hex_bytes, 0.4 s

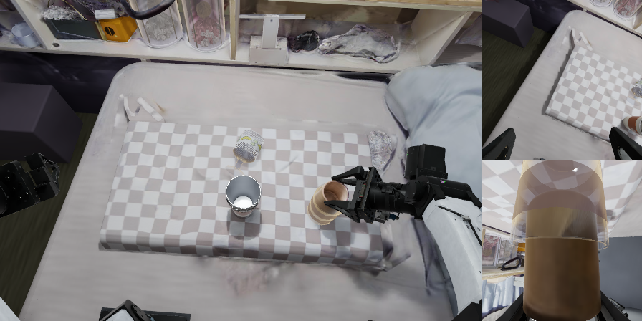R 210 652 245, -73 60 33, -39 3 -92, 60. L -349 459 193, -12 78 61, 93 -11 34, 94. Camera 816, 0 90 44, 100 0 0

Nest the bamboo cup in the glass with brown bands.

8D283F8897D380083E966800800800800800800000
